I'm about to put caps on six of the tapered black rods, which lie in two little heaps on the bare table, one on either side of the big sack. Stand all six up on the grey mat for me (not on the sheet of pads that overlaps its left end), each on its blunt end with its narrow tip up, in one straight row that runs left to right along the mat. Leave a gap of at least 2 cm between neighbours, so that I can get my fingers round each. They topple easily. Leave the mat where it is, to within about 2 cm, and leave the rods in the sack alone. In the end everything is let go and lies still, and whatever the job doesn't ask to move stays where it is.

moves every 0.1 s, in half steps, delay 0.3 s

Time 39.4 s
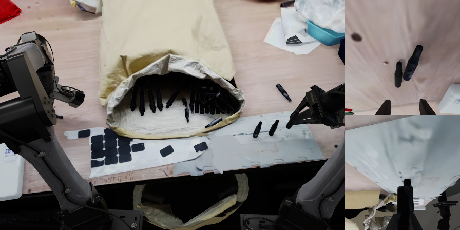C557 R574664350439579501498499400014 L388666370458591505499505400036

L504500491
L502498494
hold
hold
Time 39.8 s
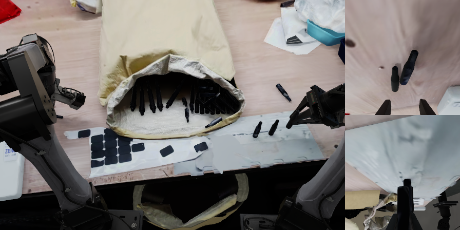C557 R574664350439579501498499400014 L389668369460592502499502400036

hold
hold
hold
R501514498 L513516499
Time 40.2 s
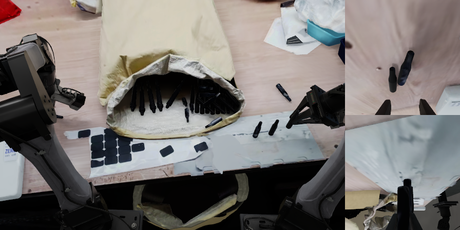C557 R574664350439579501498499400014 L389667368460592501499500400036

R501524498 L523530498
R501528498 L527536496
R503532499500500500490 L522544495500500500500
R503532502 L511540498
R503532502 L504536500502498501500
R502532501 L504534500
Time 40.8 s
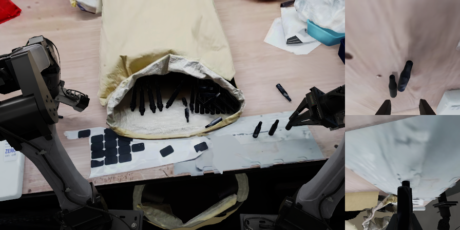C557 R574665349438579501497499400014 L392670368460592500497499400036

R500532500 L504532500
R500530500 L506530499
R500530500 L504530498
R500532500 L504528498
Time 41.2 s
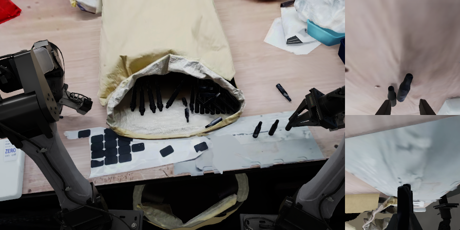C557 R574667349439579502497500400014 L393673368460592499497498400036

R501530498 L504528498
R500526500 L504526498
R500524500 L504522498
R500522500 L503518495
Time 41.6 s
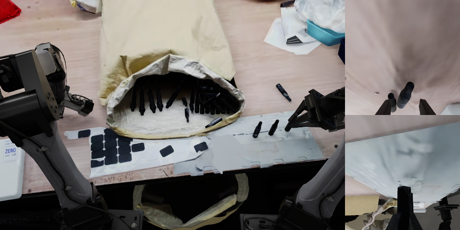C557 R574668349439579502497500400014 L393676368460592499497498400036

R500522500 L503516495
R501522498 L503516495
R501518498 L502512497
R500510500 L502506501
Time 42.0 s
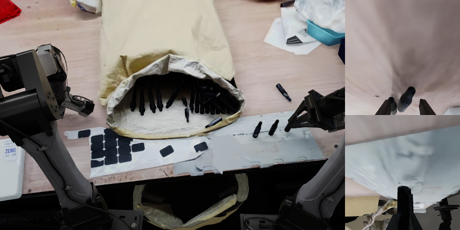C557 R574668349439579502497500400014 L393677368460592500497498400036

R502504501
hold
hold
hold
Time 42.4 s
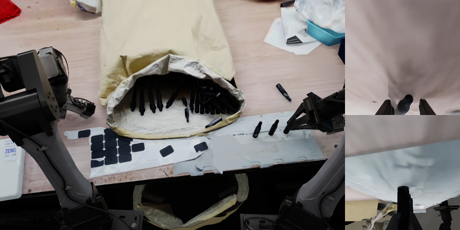C557 R574671349438579501497499400014 L393679368460592500498499400036

hold
R500502500500500500523 L501500498498500499470
R500502500500500500523 L501500498500500500470
R500500500500500500517 L501500498500500500486
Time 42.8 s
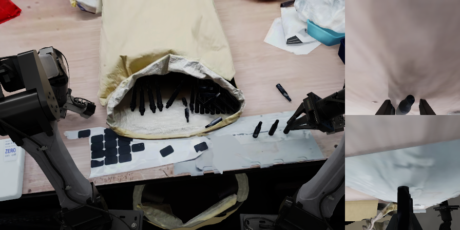C557 R574671349438579501497499400014 L393679368460592500498499400036

L501500498498500499493
L501500498498500499493
L501500498498500499493
hold
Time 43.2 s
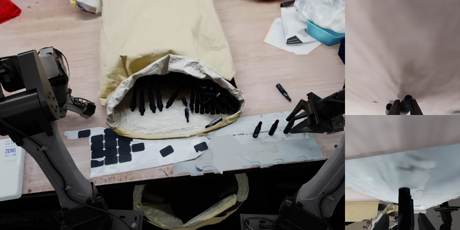C557 R575671349439579501497499400036 L393679368460592500498499400014

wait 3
R500488493496500502500 L502494494
R503478488493498503500 L503486488495500497490
R508462484492498505500 L508468484493500496490
R513446484492496505500 L513450480491502492490
R520426487493494503500 L523428465502496475490
R524412485494494501500 L531408451512490460490
R534438506518480488500 L555388429521476452490
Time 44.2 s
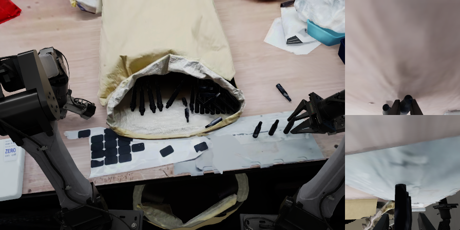C557 R575669348437578500497498400036 L394678366461592497498496400014

R541468522540468471500 L572380411524464449490
R539486532554458461500 L609396411522460450490
R542486546564454453500 L641420414517462447490
R539486554570450447500 L659444431515468450490
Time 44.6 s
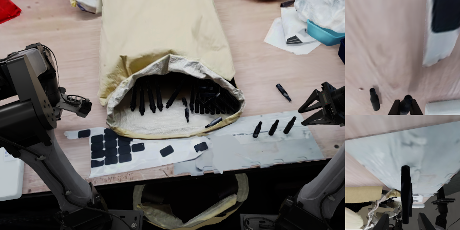C557 R580661350437578502500503400036 L398668359475597497504498400014

R539488558571448446500 L670454450516474453490
R531490563569446444500 L676464466516478456490
R529486569570444443500 L677468473518478454490
R529484573570444443500 L676472482519478453490
